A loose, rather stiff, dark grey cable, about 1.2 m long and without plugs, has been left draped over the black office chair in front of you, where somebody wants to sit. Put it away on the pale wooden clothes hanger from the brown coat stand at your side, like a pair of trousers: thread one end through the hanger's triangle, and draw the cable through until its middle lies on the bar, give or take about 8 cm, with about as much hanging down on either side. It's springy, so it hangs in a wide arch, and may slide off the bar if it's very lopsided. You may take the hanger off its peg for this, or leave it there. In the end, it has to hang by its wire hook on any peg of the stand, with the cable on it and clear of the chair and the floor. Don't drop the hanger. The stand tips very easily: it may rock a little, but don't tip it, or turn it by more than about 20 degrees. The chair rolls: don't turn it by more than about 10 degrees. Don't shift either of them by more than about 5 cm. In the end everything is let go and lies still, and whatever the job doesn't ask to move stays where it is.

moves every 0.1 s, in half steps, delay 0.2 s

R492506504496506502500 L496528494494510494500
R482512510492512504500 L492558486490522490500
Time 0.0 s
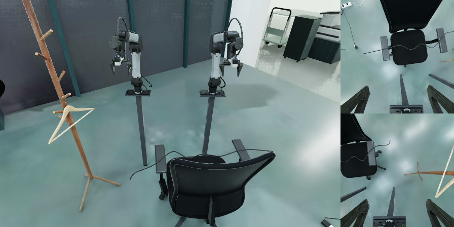C536 R419649568496588452400497503093 L596650561498588453400499502094

R480514512490514506500 L492562486486526488500
R476506514486518508495 L490554476478532484494
R472504510482522508495 L487548466470536484494
R474504508484520506500 L485542466472534486500
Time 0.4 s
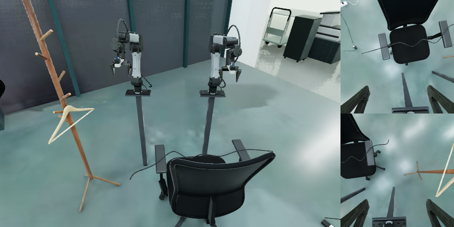C536 R418652570493587452400496506092 L596662561497589455400502509092

R472506508484522508500 L485544462472536486500
R470504506482522508500 L483546458468538483500
R472506506484520508500 L483544464472536486500
R470504506482522508500 L483544464470538486494
